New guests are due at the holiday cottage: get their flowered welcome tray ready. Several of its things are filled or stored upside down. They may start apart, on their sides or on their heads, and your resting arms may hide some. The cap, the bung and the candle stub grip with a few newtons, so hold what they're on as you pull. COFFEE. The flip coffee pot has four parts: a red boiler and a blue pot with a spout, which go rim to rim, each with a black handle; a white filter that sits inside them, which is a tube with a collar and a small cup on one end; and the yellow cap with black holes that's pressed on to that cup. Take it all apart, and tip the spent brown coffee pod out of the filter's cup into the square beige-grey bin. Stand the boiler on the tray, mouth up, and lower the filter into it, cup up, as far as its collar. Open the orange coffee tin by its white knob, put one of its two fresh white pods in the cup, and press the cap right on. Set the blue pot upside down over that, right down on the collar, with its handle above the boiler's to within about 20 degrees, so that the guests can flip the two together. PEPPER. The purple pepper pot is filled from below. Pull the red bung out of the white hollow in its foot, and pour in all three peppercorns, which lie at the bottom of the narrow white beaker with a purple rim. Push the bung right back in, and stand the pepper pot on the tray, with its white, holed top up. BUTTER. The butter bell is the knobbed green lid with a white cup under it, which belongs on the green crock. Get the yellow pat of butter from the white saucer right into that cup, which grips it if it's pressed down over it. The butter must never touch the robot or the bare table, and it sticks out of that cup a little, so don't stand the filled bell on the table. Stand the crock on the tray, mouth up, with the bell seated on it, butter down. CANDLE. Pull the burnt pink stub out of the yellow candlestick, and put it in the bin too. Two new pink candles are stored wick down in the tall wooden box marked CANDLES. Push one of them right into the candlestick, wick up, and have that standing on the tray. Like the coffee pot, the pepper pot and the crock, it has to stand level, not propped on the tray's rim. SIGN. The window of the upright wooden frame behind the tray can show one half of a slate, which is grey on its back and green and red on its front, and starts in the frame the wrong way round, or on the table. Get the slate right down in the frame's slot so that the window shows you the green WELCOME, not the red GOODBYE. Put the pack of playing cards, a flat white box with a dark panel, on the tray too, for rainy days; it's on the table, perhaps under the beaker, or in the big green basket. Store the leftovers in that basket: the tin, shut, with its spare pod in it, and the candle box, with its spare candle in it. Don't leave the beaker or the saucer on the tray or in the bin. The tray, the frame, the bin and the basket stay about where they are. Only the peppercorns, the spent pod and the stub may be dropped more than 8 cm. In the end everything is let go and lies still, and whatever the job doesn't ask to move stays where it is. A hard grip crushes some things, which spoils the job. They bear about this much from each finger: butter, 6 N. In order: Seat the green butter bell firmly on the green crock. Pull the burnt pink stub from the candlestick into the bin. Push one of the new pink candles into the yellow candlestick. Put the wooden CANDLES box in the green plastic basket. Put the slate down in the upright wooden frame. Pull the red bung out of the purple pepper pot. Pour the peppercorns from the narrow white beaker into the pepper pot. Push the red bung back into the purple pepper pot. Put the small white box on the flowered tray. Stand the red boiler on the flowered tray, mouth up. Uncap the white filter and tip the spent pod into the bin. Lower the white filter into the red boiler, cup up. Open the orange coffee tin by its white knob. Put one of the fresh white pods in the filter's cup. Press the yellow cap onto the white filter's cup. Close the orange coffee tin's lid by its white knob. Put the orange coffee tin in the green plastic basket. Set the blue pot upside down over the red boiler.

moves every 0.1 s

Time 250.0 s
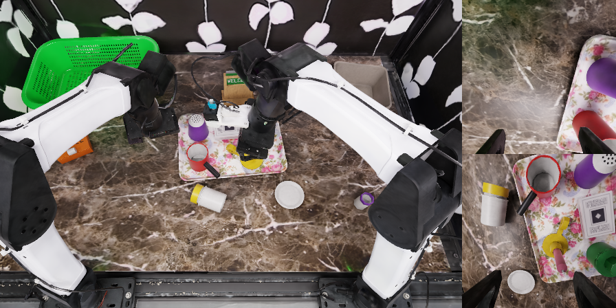C564 R509649328477597500517504598075 L454662343494598519596501528073

R484495478510511496500 L499497503
R484498479511511497500 L500498502
R484501481511511498500 L500498502
R483504484512511499500 L500498502
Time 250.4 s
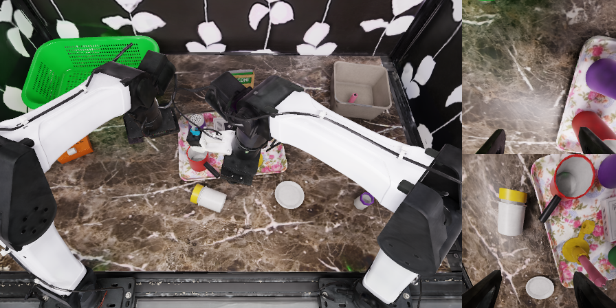C564 R503653316483598504522500598075 L454662343494598519596500528073

R483506487512511500500 L500498501
R483509489512511502500 L500498501
R483510491512511503500 L500498501
R488501500511510504500 L500498501
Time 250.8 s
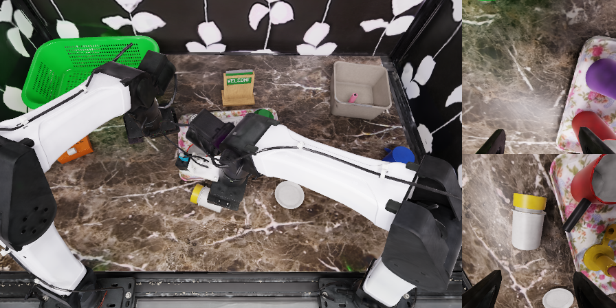C564 R498662307486599508527496596075 L454662343494598519596500528073

R488500503511509504500 L500498501
R488499505511508505500 L500498501
R489502502510507504500 L500498501
R491499502509505504500 L500498501
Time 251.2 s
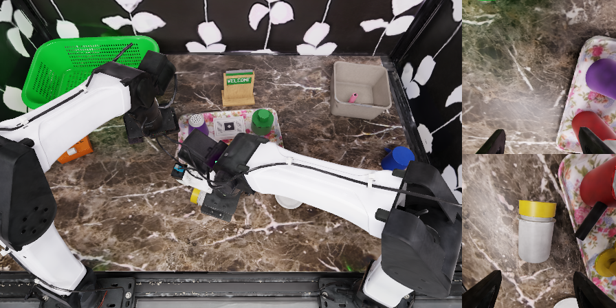C564 R495666304486598512531493595075 L454662343494598519596500529073

R492496506509505504500 L500498501
R493496507508505504500 L500498501
R494496507508504503500 L500498501
R494496506507504503500 L500498501
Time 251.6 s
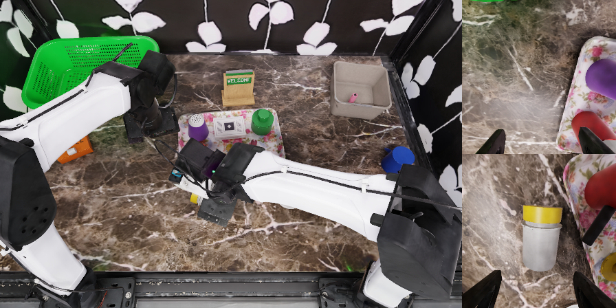C564 R494668303485598514533491594075 L454661343494598519596500529073

R495497506507504502500
R495498506507504502500
R496500505507504502500
R497498507506503502500
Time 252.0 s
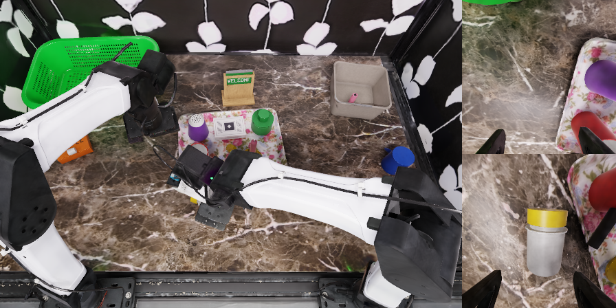C564 R493670302485597516534490594075 L454661344494598520596500529073

R498496508506503501500
R497493510506503502500
R498493510506503501500
R498494509505502501500
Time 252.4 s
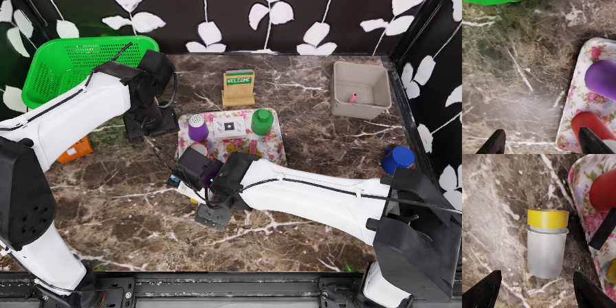C564 R492670302484597517534489593075 L454661344494598520596500529073

R499494509505502501500
R499494508504502501500
R499494506503502501500
R499495504
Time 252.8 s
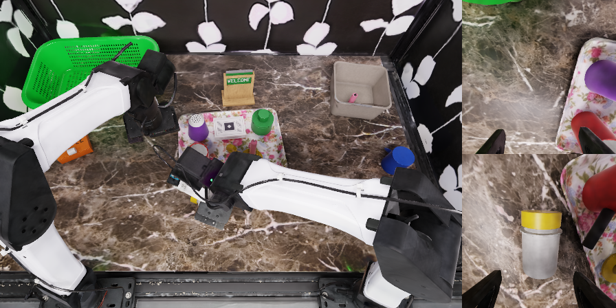C564 R492670303485597520536486592075 L454661344494598520596500529073

R498495503
R498495502
R498496501
R498496501
R498496501
R498496501
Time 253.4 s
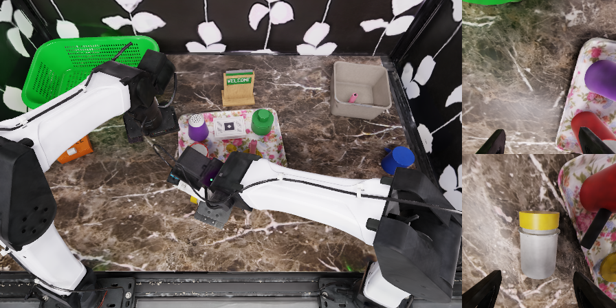C564 R492670304485597521536486592075 L454661344494598520596500529073

R498496501
R499498500
hold
hold
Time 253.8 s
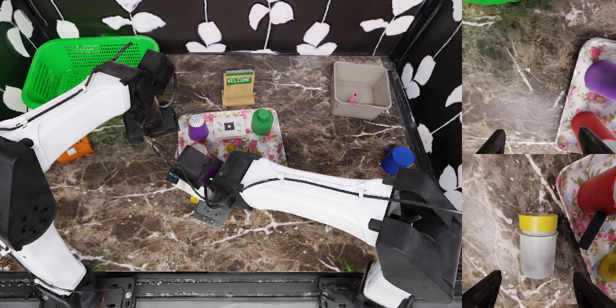C564 R492669304484596521536486592075 L454661344494598520596500529073

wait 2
R499511503
R497519505499499501500
R497521505
R499528503
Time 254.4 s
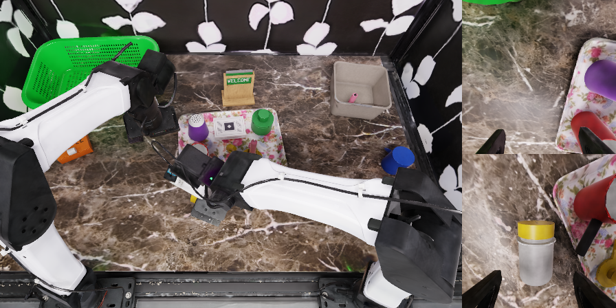C564 R490669306480595524537485592075 L454661344494598520596500529073

R501532502498498497500
R502534501498498496500
R503531500498498496500
R503527500498499496500
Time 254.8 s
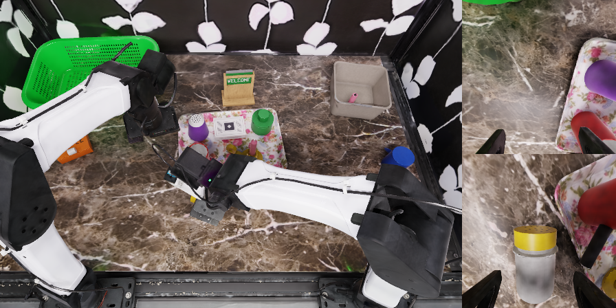C564 R489673307480595524537485592075 L454661344494598520596500529073

R504525500498499496500
R505526500497499496500
R505527499497499496500
R506528499497498496500
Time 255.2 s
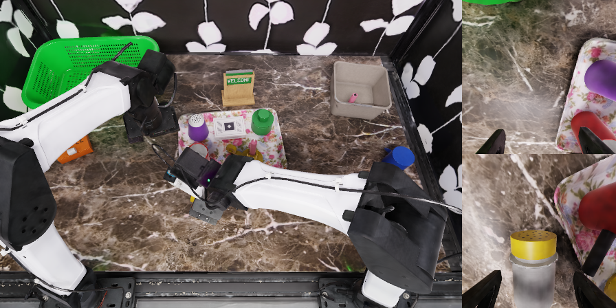C564 R488676308480595524538485591075 L454661344494598520596500529073

R506525497497498495500
R507522497497498495500
R507520497497498496500
R506518497497498496500
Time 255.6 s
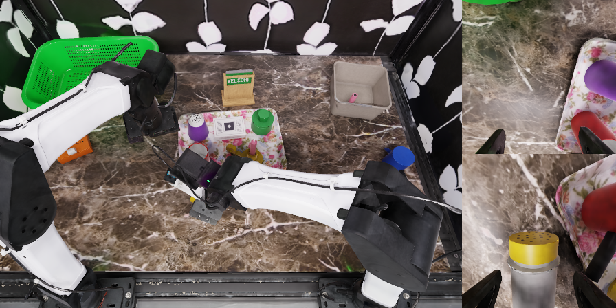C564 R488677308480595524537485592075 L454661344494598520596500529073

R507518497497498496500
R507519496497499495500
R507517496497499496500
R505511497498499497500
